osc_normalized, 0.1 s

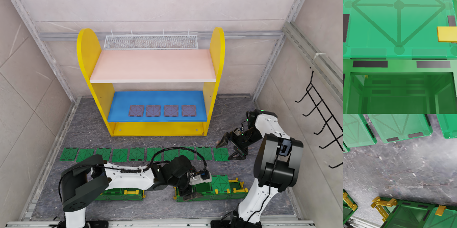R 290 -285 121, -8 63 -78, -44 -72 -54, 76. L 156 -164 79, 3 -75 -67, -100 -4 0, 81. Camera -123 -52 888, 64 0 -77, -1 -100 -1

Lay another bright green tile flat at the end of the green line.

[-0.090, 0.040, 0.051, -0.152, 0.113, -0.142, -0.62, 0.000, 0.000, 0.000, 0.000, 0.000, 0.000, -0.47]
